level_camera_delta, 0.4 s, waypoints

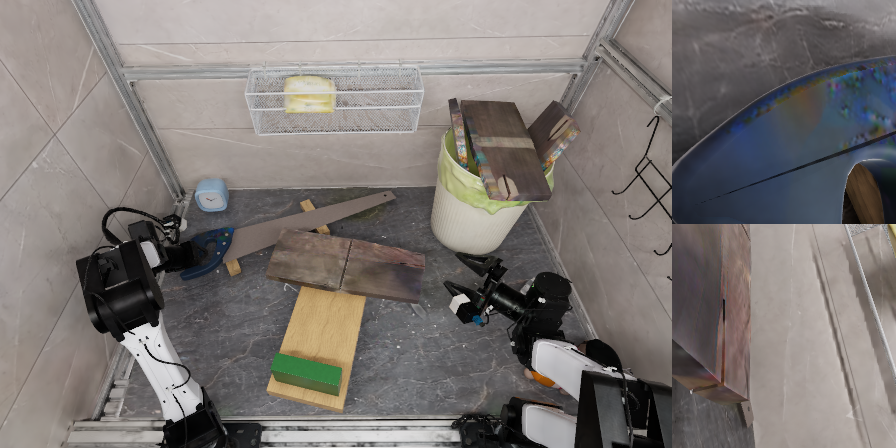R 250 683 433, -73 8 68, 16 -94 29, 79. L -404 846 601, 30 73 61, 92 -40 2, 27. Camera 876, -1 77 64, 100 2 0

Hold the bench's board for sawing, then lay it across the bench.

R454542468533472486501 L500500500500500500473
